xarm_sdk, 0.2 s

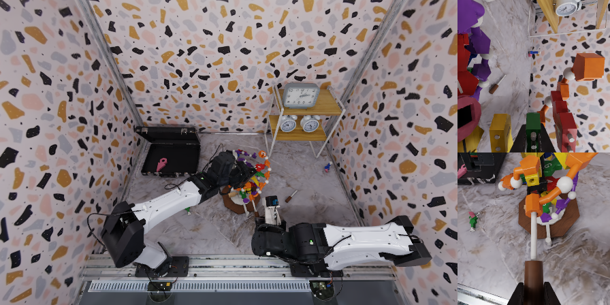R 114 -62 206, 69 29 -67, 19 -96 -21, 16. L 290 -51 248, 44 -80 -40, 9 -41 91, 11. Camera -129 62 879, 64 -2 -77, 0 -100 2
right.set_servo_cartesian([114.3, -62.1, 206.1, -162.3, -45.4, -1.4])
right.set_gripper_position(143)
left.set_servo_cartesian([290.2, -51.5, 247.7, 114.0, -6.1, 26.2])
left.set_gripper_position(99)

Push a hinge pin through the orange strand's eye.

right.set_servo_cartesian([119.4, -56.8, 207.3, -161.7, -45.2, -0.3])
right.set_gripper_position(123)
left.set_servo_cartesian([290.4, -52.1, 246.9, 114.1, -6.0, 25.3])
left.set_gripper_position(0)
